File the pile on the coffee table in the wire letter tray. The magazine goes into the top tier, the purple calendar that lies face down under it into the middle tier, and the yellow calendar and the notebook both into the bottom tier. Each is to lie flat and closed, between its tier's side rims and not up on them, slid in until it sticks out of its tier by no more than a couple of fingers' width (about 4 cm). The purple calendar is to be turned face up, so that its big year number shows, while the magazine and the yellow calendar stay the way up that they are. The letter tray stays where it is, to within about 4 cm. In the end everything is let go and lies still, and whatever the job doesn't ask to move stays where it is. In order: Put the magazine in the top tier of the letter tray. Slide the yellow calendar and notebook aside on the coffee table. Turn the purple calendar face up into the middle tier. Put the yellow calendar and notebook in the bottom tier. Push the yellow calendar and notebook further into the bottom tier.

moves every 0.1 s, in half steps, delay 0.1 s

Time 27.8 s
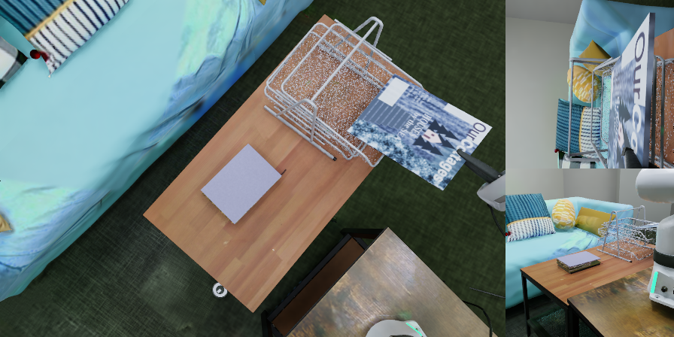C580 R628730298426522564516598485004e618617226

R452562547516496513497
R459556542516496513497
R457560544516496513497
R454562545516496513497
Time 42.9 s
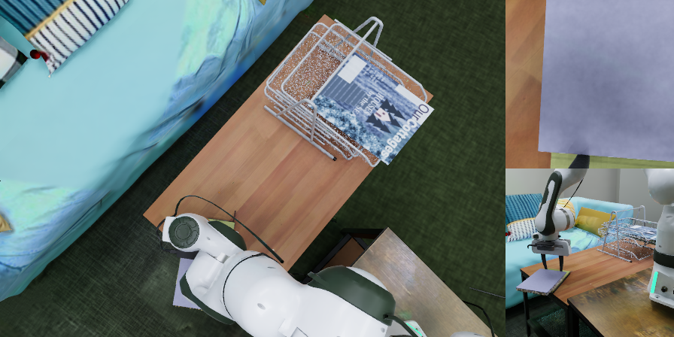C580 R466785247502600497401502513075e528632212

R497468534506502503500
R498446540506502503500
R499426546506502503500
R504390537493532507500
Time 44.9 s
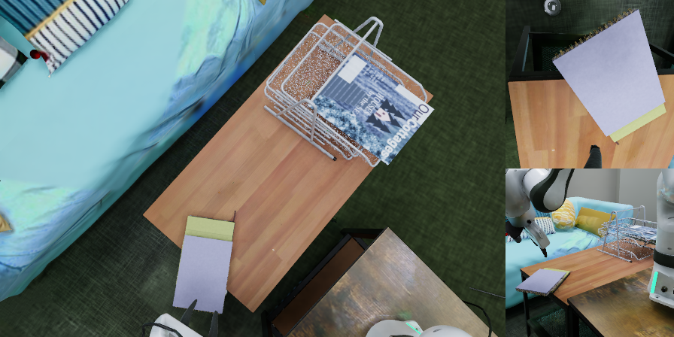C580 R471739201507580560425465556056e547604176

R422618459593536529495
R422636471592540543495
R424646480590540555500
R427646490586536569500
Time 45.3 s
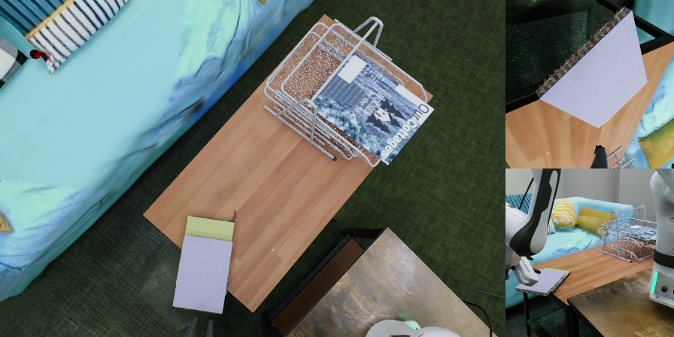C580 R468754191510549587440433545049e527624160

R430644495585530578500
R436628498575522577500
R444612497565518573500
R454584497549512561500
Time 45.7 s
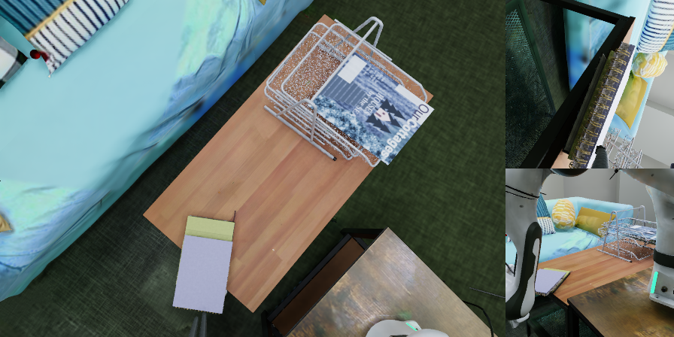C580 R463773189510517598474405519048e516658144

R460562496537510548500
R468534497524508530500
R472514498513508518500
R478500500509508509500
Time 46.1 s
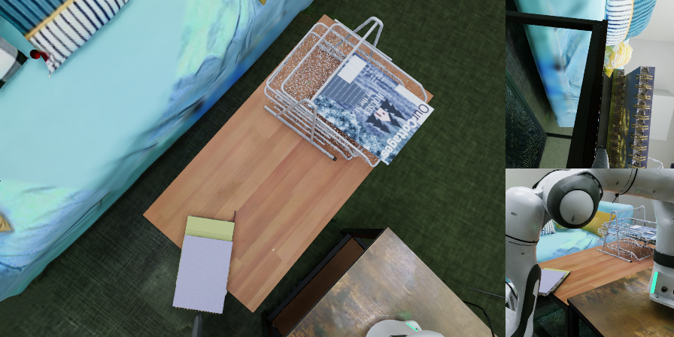C580 R460783189510503600496400503048e516680138

R484494501505508507500
R488494502503508505500
R491496503504506503500
R491500503504504501500
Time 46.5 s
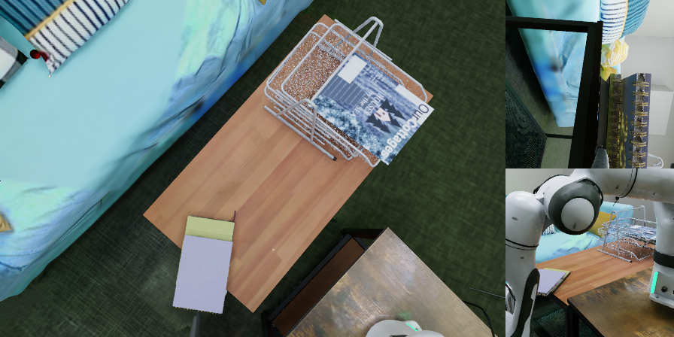C580 R459783189512501599500400501048e516683139

R490502500
R490500496
R493498495
R495496495
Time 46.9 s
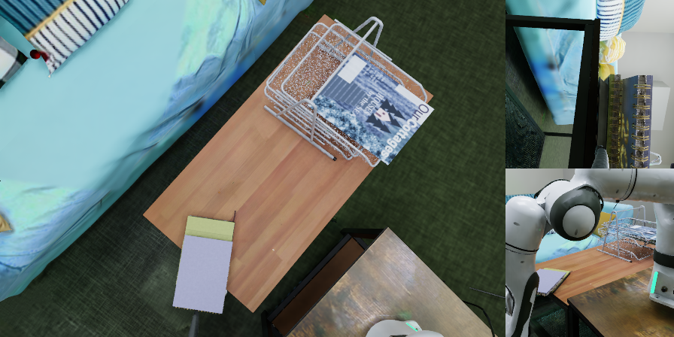C580 R458783189513500599501400500048e517686139

R498496498
hold
R502498502
R501498504
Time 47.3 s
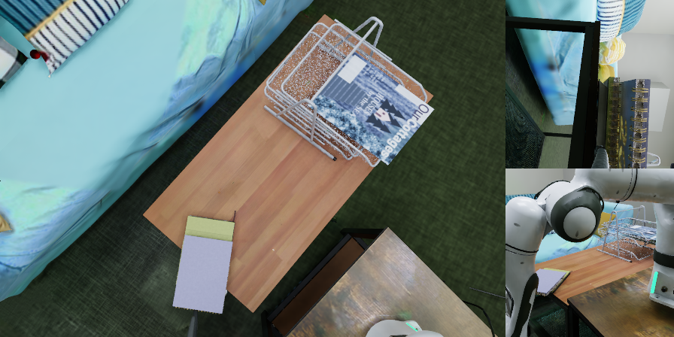C580 R458783189513500599500400500048e517686138

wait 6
R506498515
R507498530
R509496542
R508498548
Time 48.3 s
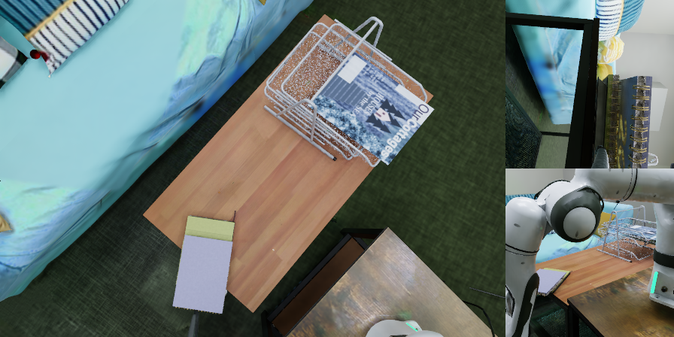C580 R459783191513498599499400498048e517686139

R502498537495500503488
R498500522495498505488
R494500509495498505494
R494502501495496505500
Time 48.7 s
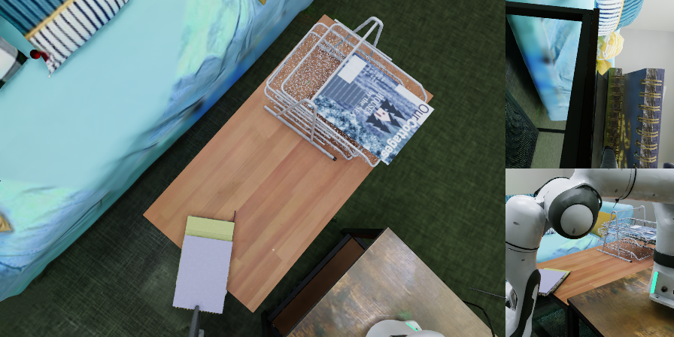C580 R460782196515497599497400498037e516684140

R494502499495496505500
R494504499495496505500
R494502499495496505481
R496500499497498504481
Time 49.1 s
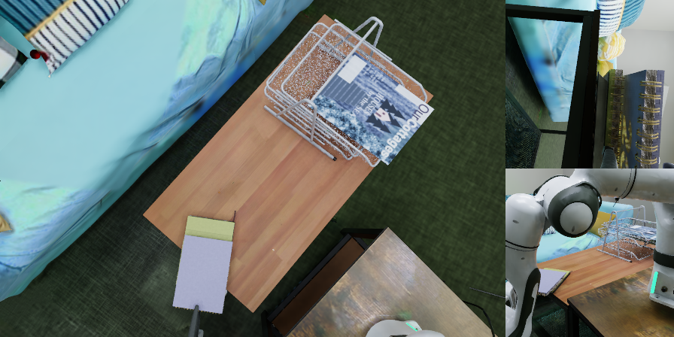C580 R460783196514499599499400499032e515683140

R498500500498498502491
hold
hold
hold
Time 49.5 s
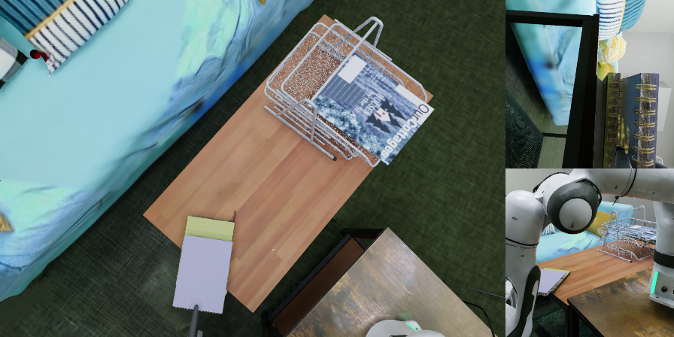C580 R459782196513500599500400500018e515682140

R500502502500502500482
R500502502500500500482
R500500500500500500485
R500500500500500500485
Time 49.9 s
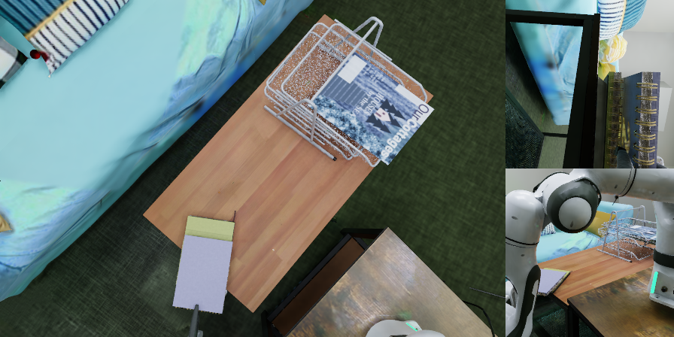C580 R459782196513501599500400501016e515681140

R500500500500500500485
R500488500
R500478500498500500490
R500444500492500501490
R500412500486500502490
R502374500477502502490
R506346499471502503490
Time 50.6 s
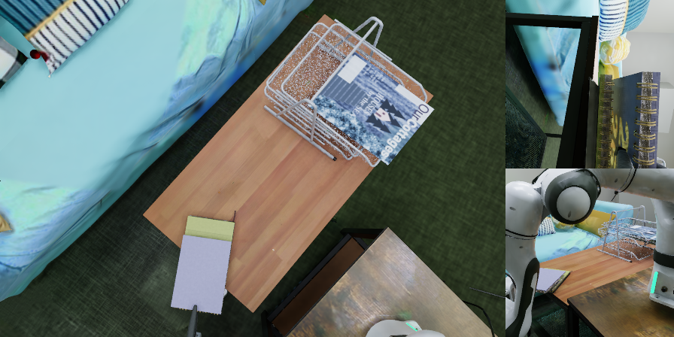C580 R458778196513505599501400505016e515674141

R512374500477502502490
R518412503486500500490
R522456503493498495490
R517486505499498494490
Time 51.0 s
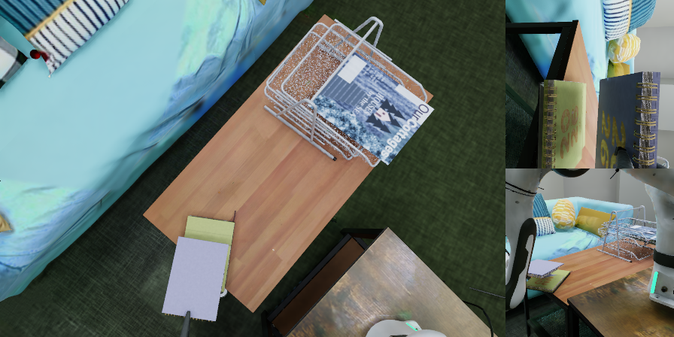C580 R457761195514516598505401516016e516653144

R514498504503498494490
R505498505
R498494502
R494492499
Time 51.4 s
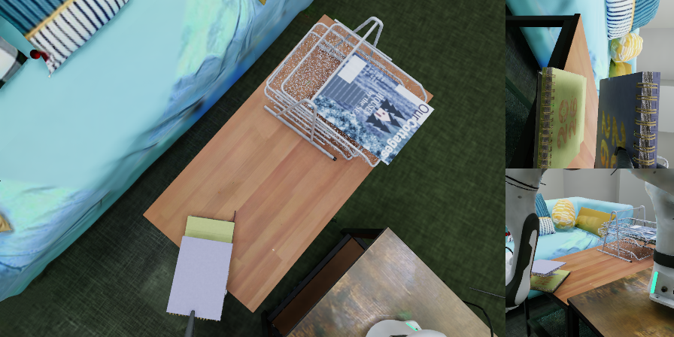C580 R460761196514516598502401516016e517650144

R492492499
R494494499
R494494499
R494494499
R496494499
R498496498
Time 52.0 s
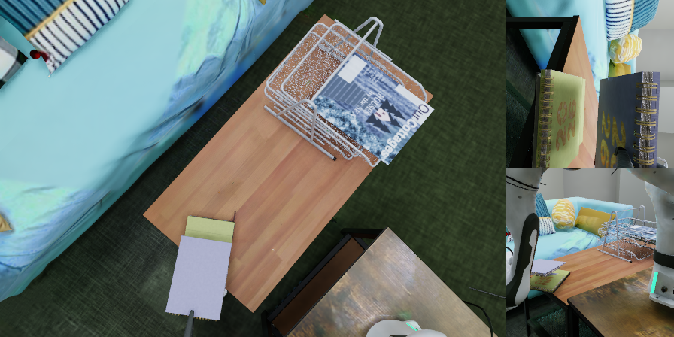C580 R459761196513516598503401516016e517650144

hold
hold
hold
hold
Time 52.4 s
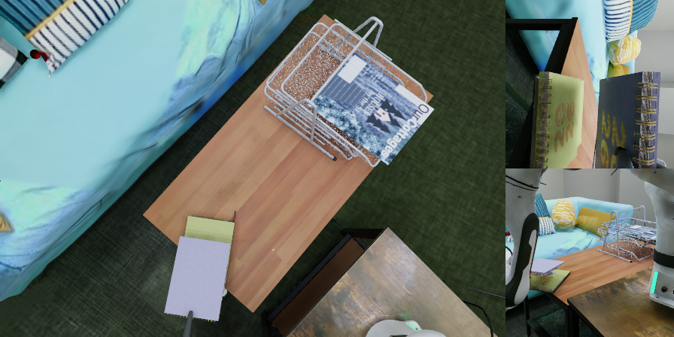C580 R459760196513516598502401516016e517650144

hold
hold
hold
hold
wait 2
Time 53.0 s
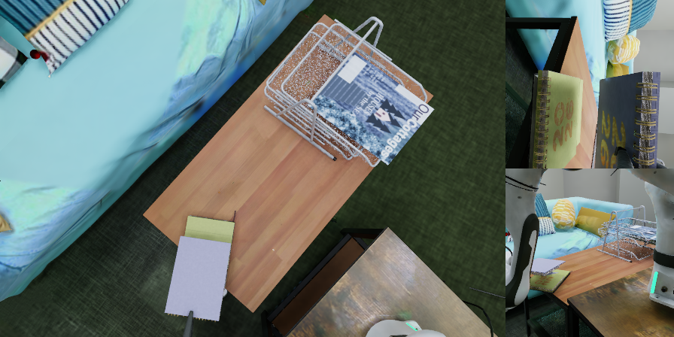C580 R459760196513515598502401515016e517650144

hold
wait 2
R504492525491504503490
R510486548483508503490
R523472599466516509490
